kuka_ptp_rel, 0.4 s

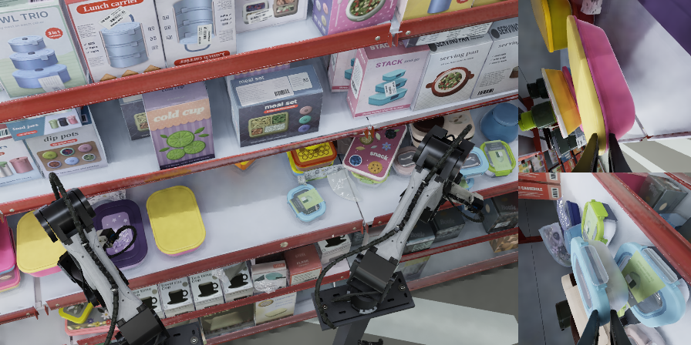R joints -48 148 52 68 8 95, 304 -610 105, 46 -74 -48, -26 41 -88, 12. L joints 23 140 22 81 -13 82, 308 407 123, 63 53 -57, -46 -34 -82, 12. Camera -423 113 1562, 50 -13 -85, -25 -97 0

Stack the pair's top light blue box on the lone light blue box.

R: PTP_REL {A1 0.05, A2 0.03, A3 -0.08, A4 0.22, A5 0.17, A6 -0.10}
R: GRIP(0.0)
L: PTP_REL {A1 -0.08, A2 -0.37, A3 -0.03, A4 0.51, A5 -0.07, A6 0.12}
L: GRIP(0.0)
